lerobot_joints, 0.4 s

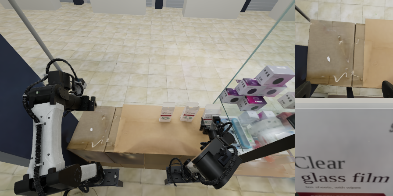R joints -55 79 10 58 -45 -18, 272 -420 139, 98 -16 -13, -13 -97 18, 81. L joints 12 78 98 -83 7 11, 281 279 305, 47 -2 -88, -3 -100 1, 94. Camera -73 -13 803, 62 -3 -78, -3 -100 1
{"right_j1.pos": -54.6, "right_j2.pos": 78.7, "right_j3.pos": 10.2, "right_j4.pos": 58.0, "right_j5.pos": -45.3, "right_j6.pos": -17.9, "right_grip.pos": 86, "left_j1.pos": 11.8, "left_j2.pos": 77.6, "left_j3.pos": 98.0, "left_j4.pos": -83.2, "left_j5.pos": 6.7, "left_j6.pos": 11.5, "left_grip.pos": 100}

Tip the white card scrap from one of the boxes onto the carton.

{"right_j1.pos": -55.5, "right_j2.pos": 95.7, "right_j3.pos": 18.0, "right_j4.pos": 77.8, "right_j5.pos": -47.3, "right_j6.pos": -10.0, "right_grip.pos": 84, "left_j1.pos": 11.8, "left_j2.pos": 77.6, "left_j3.pos": 98.0, "left_j4.pos": -83.2, "left_j5.pos": 6.7, "left_j6.pos": 11.5, "left_grip.pos": 100}
